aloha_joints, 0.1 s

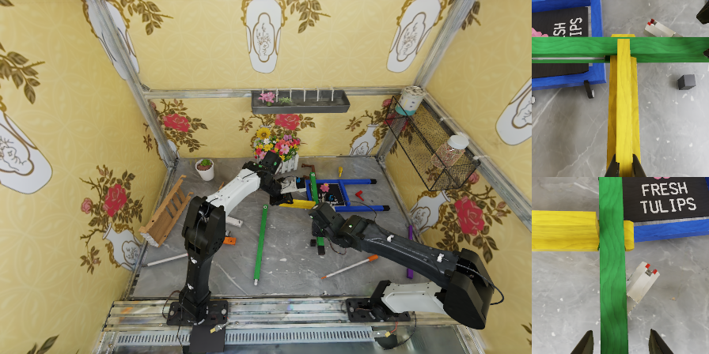R joints 45 73 51 -37 26 44, 263 -138 144, 62 1 -78, -7 -99 -8, 41. L joints -34 118 103 -52 32 56, 354 -28 164, 0 -63 -78, -100 6 -4, 10. Camera -140 64 889, 65 0 -76, -1 -100 -1
[-0.590, 2.051, 1.798, -0.906, 0.560, 0.974, 0.10, 0.781, 1.281, 0.882, -0.649, 0.456, 0.764, 0.43]

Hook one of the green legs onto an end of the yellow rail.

[-0.590, 2.052, 1.793, -0.856, 0.576, 0.964, 0.00, 0.782, 1.297, 0.881, -0.694, 0.414, 0.767, 0.44]
